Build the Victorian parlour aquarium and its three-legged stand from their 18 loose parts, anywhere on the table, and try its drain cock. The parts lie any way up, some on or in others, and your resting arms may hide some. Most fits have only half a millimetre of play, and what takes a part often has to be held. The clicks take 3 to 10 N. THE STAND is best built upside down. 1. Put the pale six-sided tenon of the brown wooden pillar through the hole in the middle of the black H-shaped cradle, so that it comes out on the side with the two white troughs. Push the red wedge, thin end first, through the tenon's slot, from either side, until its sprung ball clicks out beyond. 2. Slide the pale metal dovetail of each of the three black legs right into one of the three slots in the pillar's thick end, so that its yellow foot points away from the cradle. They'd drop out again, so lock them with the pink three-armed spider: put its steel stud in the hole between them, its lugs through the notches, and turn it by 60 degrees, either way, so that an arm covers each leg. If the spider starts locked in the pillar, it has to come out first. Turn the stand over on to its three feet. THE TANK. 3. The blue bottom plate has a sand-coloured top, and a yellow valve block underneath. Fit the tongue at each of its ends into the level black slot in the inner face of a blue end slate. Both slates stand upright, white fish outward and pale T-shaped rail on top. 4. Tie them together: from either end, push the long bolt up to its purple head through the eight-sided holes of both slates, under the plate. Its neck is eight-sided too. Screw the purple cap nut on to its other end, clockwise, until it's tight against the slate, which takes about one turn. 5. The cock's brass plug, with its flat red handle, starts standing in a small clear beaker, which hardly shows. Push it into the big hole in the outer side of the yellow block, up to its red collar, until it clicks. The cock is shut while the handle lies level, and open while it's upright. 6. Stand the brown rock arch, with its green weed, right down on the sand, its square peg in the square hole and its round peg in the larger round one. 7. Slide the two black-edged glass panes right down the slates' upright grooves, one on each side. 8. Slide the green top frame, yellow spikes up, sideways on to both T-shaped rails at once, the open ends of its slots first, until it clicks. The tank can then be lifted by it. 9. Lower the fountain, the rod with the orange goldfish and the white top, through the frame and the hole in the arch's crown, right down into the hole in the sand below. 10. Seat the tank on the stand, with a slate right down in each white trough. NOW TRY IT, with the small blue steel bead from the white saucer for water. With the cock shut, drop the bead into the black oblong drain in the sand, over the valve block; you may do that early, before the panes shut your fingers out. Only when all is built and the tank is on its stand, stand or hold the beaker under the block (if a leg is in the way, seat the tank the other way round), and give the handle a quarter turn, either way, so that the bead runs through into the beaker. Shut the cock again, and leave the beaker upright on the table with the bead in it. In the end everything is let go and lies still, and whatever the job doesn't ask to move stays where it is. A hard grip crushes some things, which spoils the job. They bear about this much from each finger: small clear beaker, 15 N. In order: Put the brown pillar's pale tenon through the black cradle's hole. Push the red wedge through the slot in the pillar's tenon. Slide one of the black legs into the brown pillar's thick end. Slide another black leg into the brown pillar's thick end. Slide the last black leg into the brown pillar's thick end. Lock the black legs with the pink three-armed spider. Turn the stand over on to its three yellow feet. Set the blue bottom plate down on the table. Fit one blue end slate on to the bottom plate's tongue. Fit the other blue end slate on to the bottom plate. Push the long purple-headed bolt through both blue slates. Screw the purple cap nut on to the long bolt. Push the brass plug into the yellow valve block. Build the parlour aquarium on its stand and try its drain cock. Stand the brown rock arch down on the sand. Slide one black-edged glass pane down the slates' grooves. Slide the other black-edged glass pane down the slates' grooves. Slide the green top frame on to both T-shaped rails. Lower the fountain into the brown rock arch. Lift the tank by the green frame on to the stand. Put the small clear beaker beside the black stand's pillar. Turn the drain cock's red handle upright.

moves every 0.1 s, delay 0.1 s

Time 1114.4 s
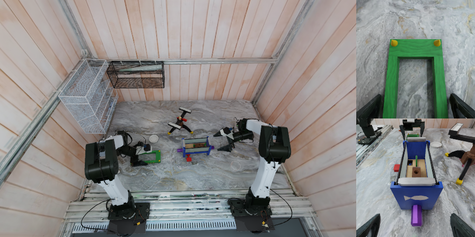C551 R557696365409540492491500600091 L452715351563577506509501400091

L500500500500501500473
L500500500500501500486
L500500500499501500487
L500500500499501500487
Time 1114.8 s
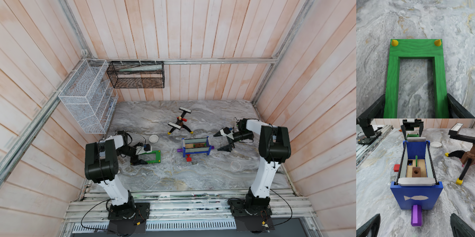C551 R557696365409540492491500600091 L452715351563578506509501400078

L500500500499501500487
hold
hold
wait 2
L501502499
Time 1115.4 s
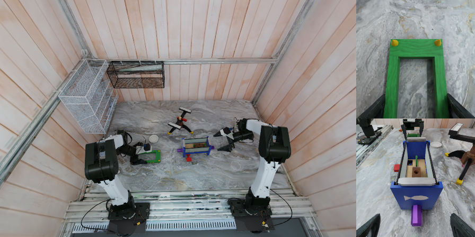C551 R557696365409540492491500600091 L452714352562578506508501400078

hold
hold
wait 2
R495509500 L501486500
R489517499 L501472499
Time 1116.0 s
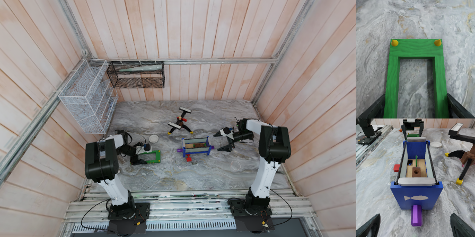C551 R557696366409540493492499600091 L452714351563578505508500400078

R490517498 L502459498
R492512497 L504450496
R494505498 L504461494
R495502497 L509463489
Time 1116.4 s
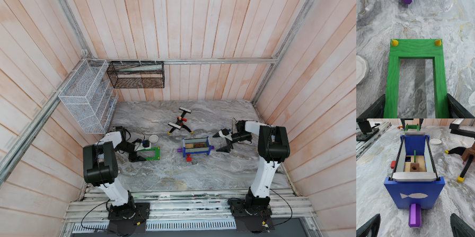C551 R556700366409541494492498600091 L452703353562578506508502400078

R495502496 L514464484
R495502496 L516461484
R495501495 L521457486
R495501495 L525459486500498500490
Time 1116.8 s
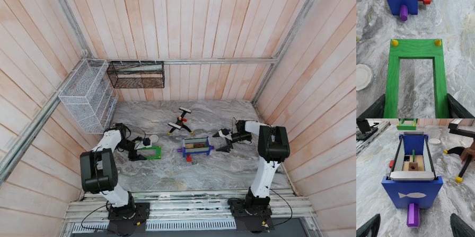C551 R556700367409541494493497600091 L456693349562578505506501400078

R495501495 L526464486498498501490
R495501495 L531471488498498502490
R495501495 L535477491498497504490
R495501495 L540481492498497505490
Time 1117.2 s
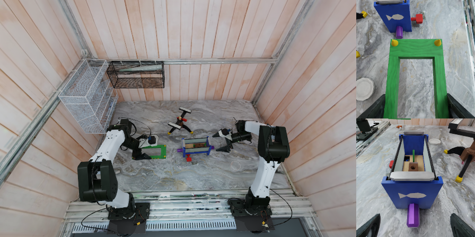C551 R556700366409541494492498600091 L466685345561579501503499400078

R497501496 L528485497500496504490
R498500498 L527486501502494503490
R499499500 L531487503503494502490
L539486504505495502490
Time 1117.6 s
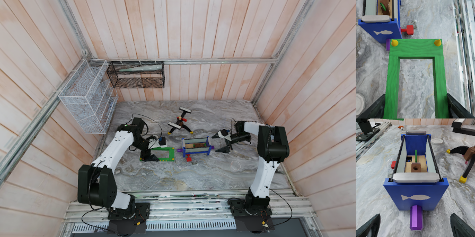C551 R555700365409541493492499600091 L476683341558582497502495400078

L532486505505495501490
L531486509507494500490
L535486509507493499490
L542486509508494498490
